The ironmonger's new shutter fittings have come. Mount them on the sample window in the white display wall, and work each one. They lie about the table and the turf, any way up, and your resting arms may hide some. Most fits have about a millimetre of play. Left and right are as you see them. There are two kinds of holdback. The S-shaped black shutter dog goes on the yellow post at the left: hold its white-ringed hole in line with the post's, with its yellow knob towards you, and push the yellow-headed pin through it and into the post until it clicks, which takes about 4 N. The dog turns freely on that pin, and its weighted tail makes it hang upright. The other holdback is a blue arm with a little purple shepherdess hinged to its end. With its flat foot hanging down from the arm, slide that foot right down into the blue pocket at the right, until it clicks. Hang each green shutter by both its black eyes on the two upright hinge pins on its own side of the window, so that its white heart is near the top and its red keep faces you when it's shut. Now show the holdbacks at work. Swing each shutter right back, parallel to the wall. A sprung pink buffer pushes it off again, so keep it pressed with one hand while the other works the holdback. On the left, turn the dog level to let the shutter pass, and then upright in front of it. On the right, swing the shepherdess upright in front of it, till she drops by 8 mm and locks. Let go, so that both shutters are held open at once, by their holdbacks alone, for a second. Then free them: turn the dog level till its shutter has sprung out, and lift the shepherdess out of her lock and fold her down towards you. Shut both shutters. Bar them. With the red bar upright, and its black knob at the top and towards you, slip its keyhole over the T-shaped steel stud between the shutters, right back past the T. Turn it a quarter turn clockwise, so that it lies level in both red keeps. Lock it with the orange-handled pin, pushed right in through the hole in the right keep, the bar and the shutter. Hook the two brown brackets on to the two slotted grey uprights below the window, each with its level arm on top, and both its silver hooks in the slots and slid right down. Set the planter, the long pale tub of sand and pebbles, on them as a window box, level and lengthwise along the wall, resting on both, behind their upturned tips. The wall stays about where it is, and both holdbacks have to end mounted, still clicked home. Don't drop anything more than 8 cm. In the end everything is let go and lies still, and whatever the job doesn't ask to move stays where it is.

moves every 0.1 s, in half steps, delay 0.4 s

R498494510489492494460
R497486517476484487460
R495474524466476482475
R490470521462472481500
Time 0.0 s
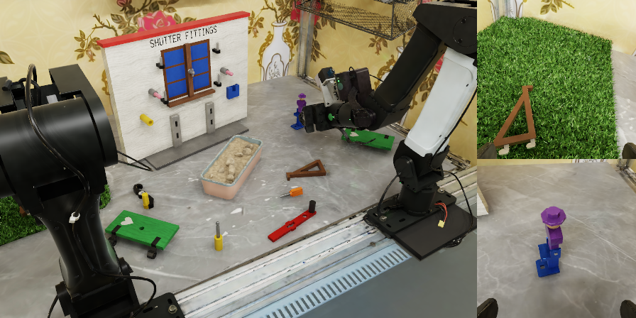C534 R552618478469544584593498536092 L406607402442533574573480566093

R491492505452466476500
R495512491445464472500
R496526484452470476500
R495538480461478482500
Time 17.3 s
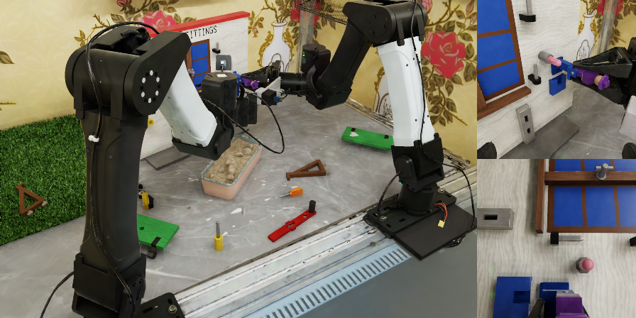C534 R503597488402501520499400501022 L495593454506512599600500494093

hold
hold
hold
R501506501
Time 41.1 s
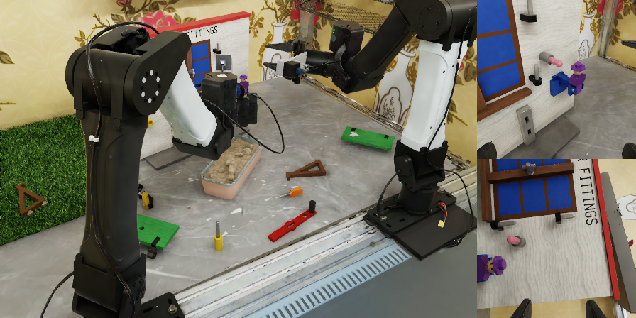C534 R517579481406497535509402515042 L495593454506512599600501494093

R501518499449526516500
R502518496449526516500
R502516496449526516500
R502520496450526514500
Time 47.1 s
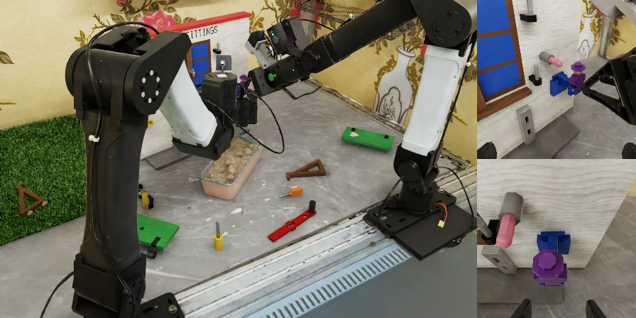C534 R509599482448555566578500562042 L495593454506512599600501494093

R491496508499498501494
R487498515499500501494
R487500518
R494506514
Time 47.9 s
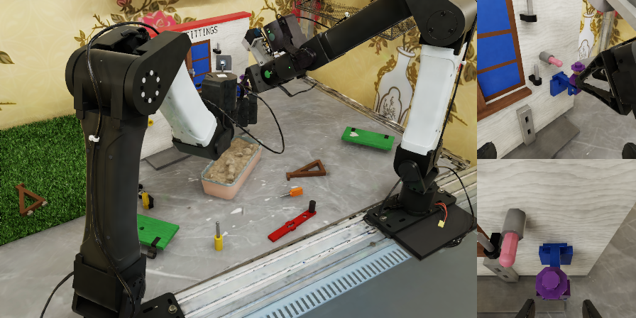C534 R506598484448554566578500562037 L495593454506512599600501494093

R494506508
R497504506
hold
hold
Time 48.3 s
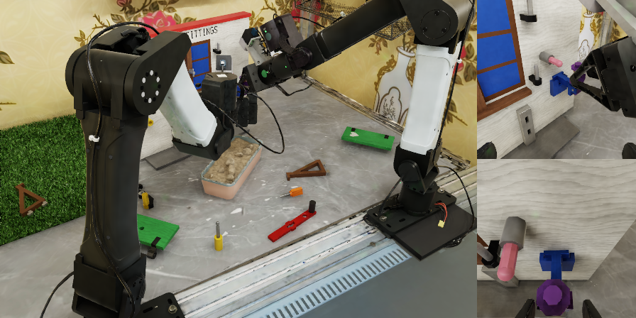C534 R505598485448554566578500562037 L495593454506512599600501494093

R501504501
R503504500
R503504500
R504504502
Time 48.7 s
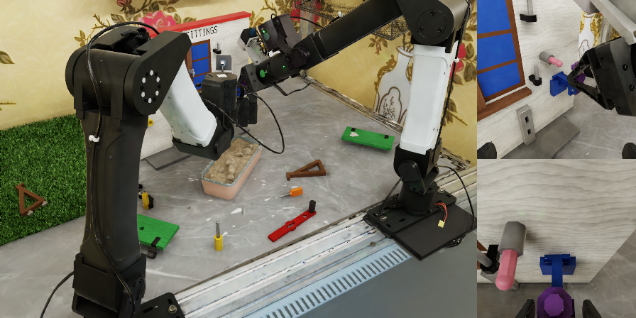C534 R504598486448554566578500562037 L495593454506512599600501494093

R504504502
R504504502
R504504502
R504504502
R504504502
R504504502
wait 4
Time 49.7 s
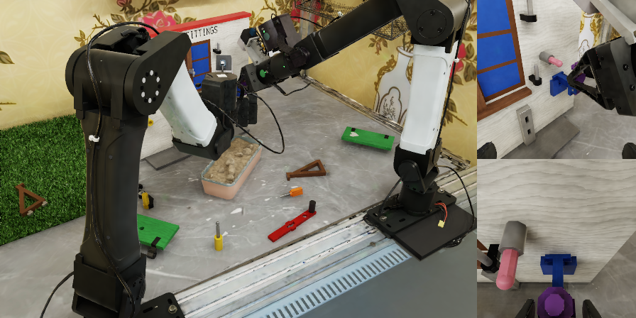C534 R504598486447555565578501562036 L495593454506512599600501494093

R500502500500498500495
R500502500500498500495
R500502500501498499495
R500502500501500499495
R500502500501500499495
R500502500501500499495
hold
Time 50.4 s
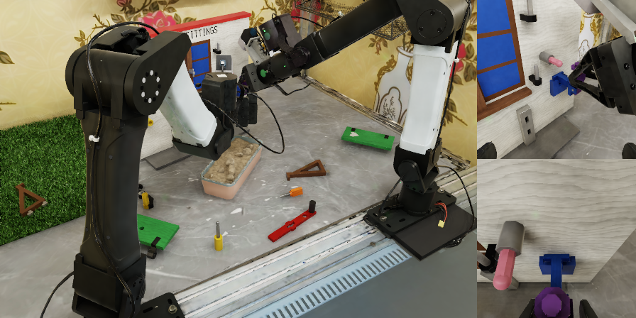C534 R504598486447555565578501562032 L495593454506512599600501494093

hold
hold
hold
hold
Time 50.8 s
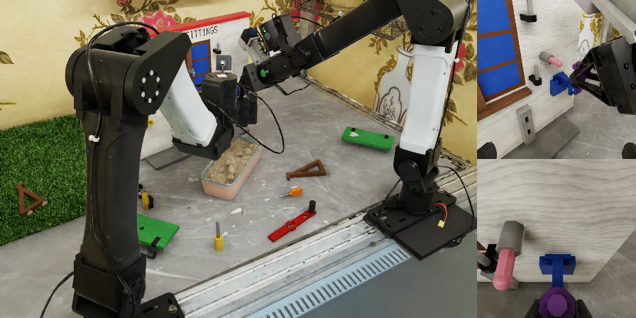C534 R504598486447555565578501563026 L495593454506512599600501494093

hold
R499494499
R499488499
R500480500
R500474500
R500474500
R501476499
R501478499
R501478499
R500478497
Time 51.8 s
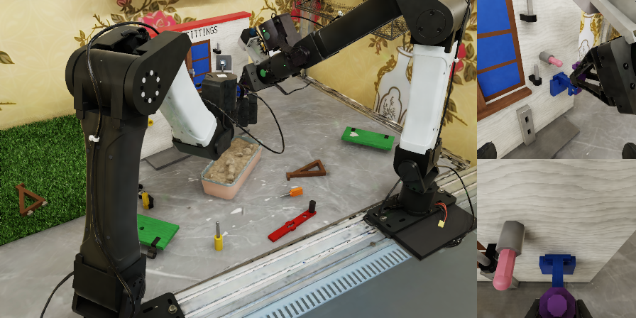C534 R504598486447556564578501563026 L495593454506512599600501494093

R501478499
R501480499
R501480499
R500480497
R501480499
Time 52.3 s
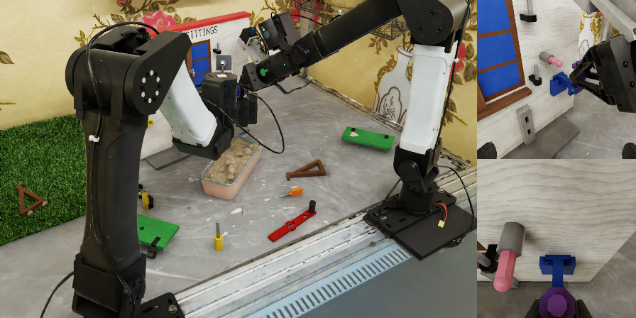C534 R504598486448556564578501563026 L495593454506512599600501494093

R501480499
R501480499
R501480499
R501480499
R503482500
R503482500
R503484500
R501486499
R501486499
R501488499
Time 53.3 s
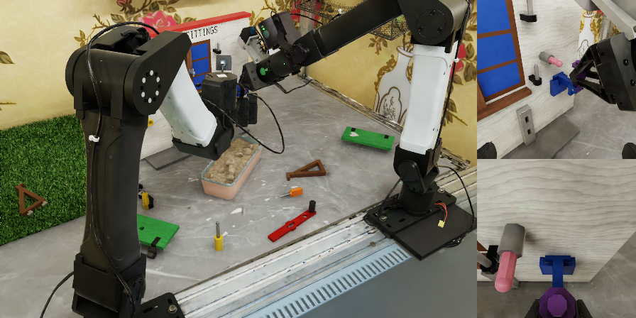C534 R504597486448556564578501563026 L495593454506512599600501494093

R500492500
R501494501
R501494501
R501492501
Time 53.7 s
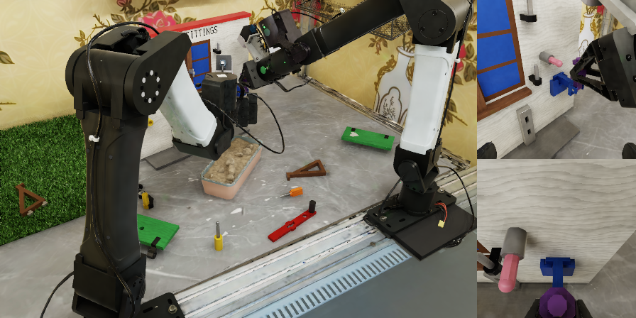C534 R504596486447555565578501563026 L495593454506512599600501494093

R500492500
R500492500
R500494500
R501492501
R501494501
R501494501
R500494497512500510500
R502496493524500519500
R503498492535500528500
R506496492540500533500
R506496492540500533500
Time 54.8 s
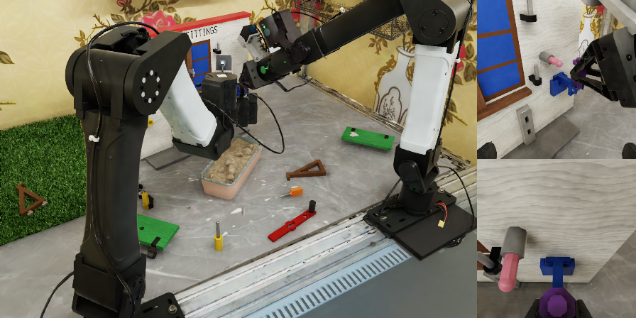C534 R504596486447555565578501563026 L495593454506512599600501494093

R507496490542500532500
R504496496531502523500
R500494500521502516500
R499494501512502510516
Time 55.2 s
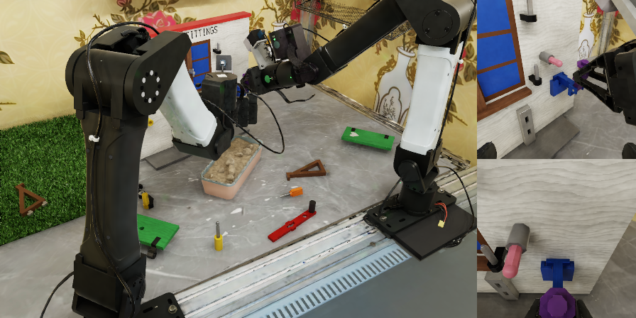C534 R505597485441539571577501563026 L495593454506512599600501494093

R500498500507502507516
R500504500506502506510
R500516497
R502520496
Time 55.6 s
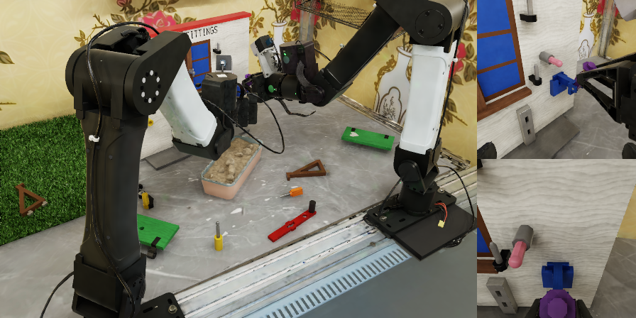C534 R506596484438524575577501564029 L495593454506512599600501494093

R502524496
R507518487
R513512482
R518506475
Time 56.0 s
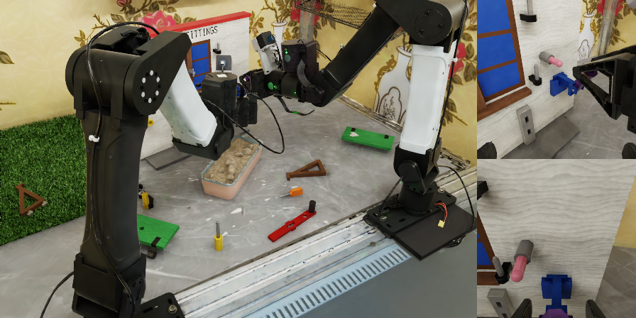C534 R506593485438519576578501563041 L495593454506512599600501494093

R520494472
R518488478496500496500
R513490482492500491500
R510496490486500488500
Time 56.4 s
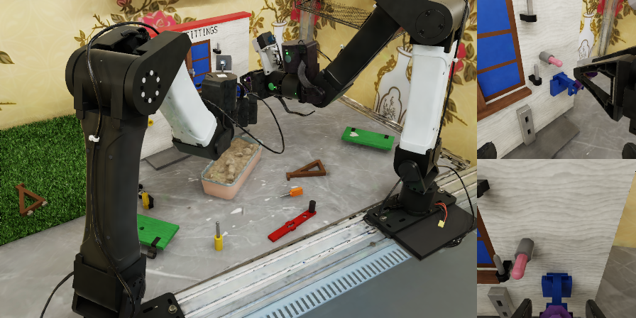C534 R506593484438519576578501563041 L495593454506512599600501494093

R504492496486502488500
R500496500489502491500
R501508499492500494500
R503520497493500496500
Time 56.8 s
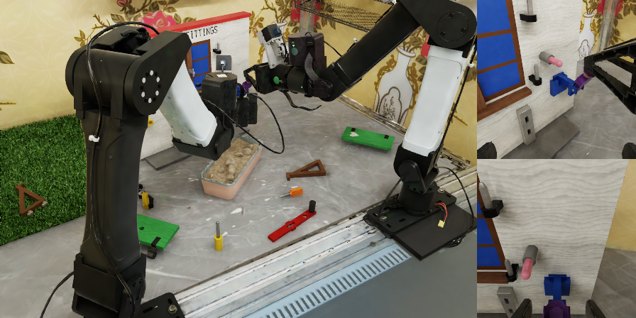C534 R509588481438519576577501563041 L495593454506512599600501494093

R501520499494500497500
R500512500
R500510500
R500508500
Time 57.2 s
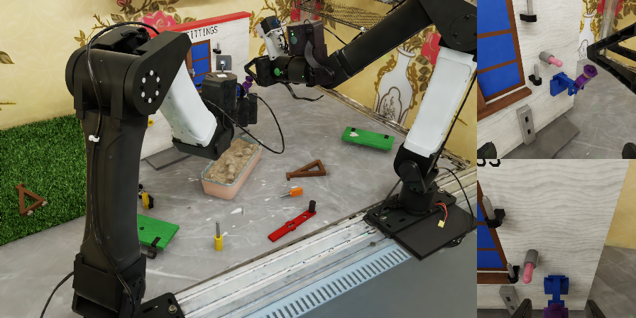C534 R509585481439525575578500563041 L495593454506512599600501494093

R499506499
R497506500
R497506500
R499506501
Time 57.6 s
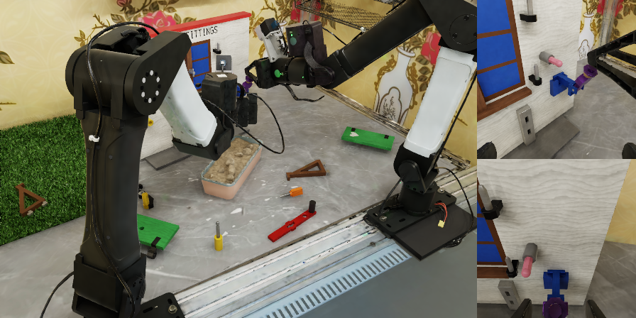C534 R509586480439526575578500563041 L495593454506512599600501494093

R499506501
R499506501
R497506500
R497506500
R497506500
R499498501
R499490501
R500490500499500501468
R499488501500500503468
R499490501500500503482
R499494501
R497494500
R497494500
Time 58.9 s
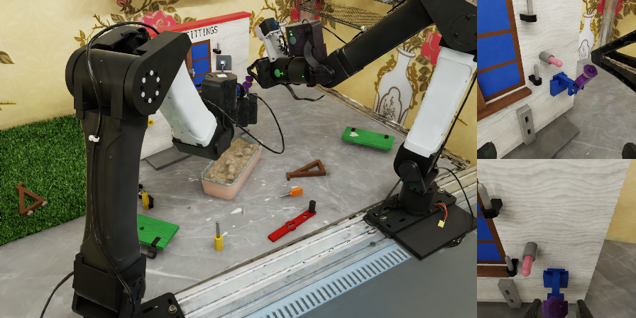C534 R509586480439527575578499563018 L495593454506512599600501494093

R499492501
R499492501
R490492512
R482492522
